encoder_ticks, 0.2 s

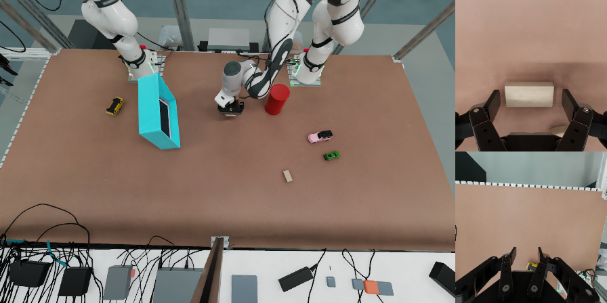R joints -20 -11 -31 -124 -5 115 40, 309 -921 301, 0 0 -100, -100 -2 0, 55. L joints -54 28 -4 -123 3 151 -61, 292 42 14, 1 0 -100, -1 -100 0, 80. Camera 840 28 931, -32 0 -95, -2 100 1
1820,1928,1701,633,1997,3356,2502,55,1435,2370,2002,644,2084,3771,1354,80

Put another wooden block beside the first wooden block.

1820,1928,1701,633,1997,3356,2502,54,1438,2370,1999,647,2081,3764,1358,40
